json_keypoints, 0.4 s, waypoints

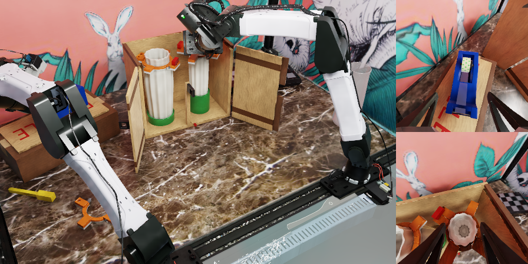R 483 -93 247, 81 -29 -51, -36 -93 -4, 63. L 541 359 169, 50 -64 -58, -78 -62 1, 92. Camera -474 480 797, 67 -40 -62, -51 -86 0
{"right": {"points": [386.1, -58.4, 308.5, 498.0, -54.7, 248.8, 468.4, -131.6, 245.5]}, "left": {"points": [480.5, 435.9, 239.3, 496.7, 324.6, 169.5, 584.4, 394.2, 168.7]}}

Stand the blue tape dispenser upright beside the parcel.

{"right": {"points": [343.5, -50.0, 362.8, 456.5, -46.1, 305.1, 426.8, -123.3, 301.2]}, "left": {"points": [480.6, 435.5, 240.6, 496.9, 324.5, 170.4, 583.9, 394.4, 168.8]}}
